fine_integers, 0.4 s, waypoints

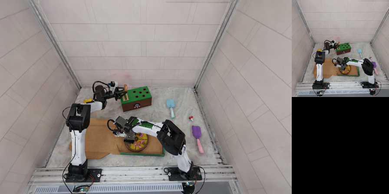R 207 39 40, 3 11 -99, -98 19 -1, 11. L 539 89 184, 33 -94 3, 94 33 0, 37. Camera -122 -58 893, 64 -2 -77, -2 -100 1
20716,3882,3956,-19437,23442,1087,1146,53914,8913,18389,9400,13269,-9732,3731

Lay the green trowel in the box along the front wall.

20646,4001,3928,-19416,23453,1196,941,53926,8912,18310,9375,13309,-9737,3336
